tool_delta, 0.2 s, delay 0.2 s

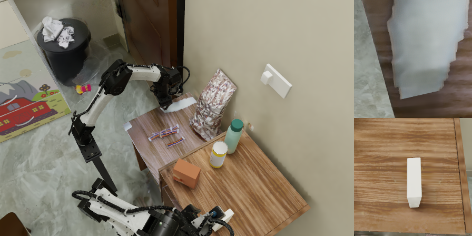R 94 884 179, 59 70 40, 55 0 -83, 93. L -74 1231 885, 0 100 1, 41 1 -91, 66. Camera 1285, 0 84 54, 100 0 0

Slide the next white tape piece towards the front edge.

R500500500500500500501 L504504507500498498501
